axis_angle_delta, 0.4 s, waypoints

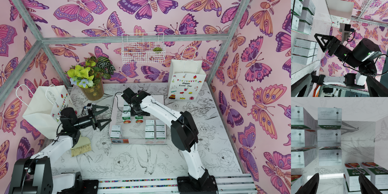R 372 -26 139, 37 -7 -92, -5 -100 6, 63. L 301 150 237, 39 -92 -8, 17 -1 99, 92. Camera -133 -40 919, 62 -1 -78, -3 -100 -1

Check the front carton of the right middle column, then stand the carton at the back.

right position: -10.9 -4.1 -0.2; rotation: 0.79 0.61 0.04 9.3; gripper: 6.3
left gripper: 9.2
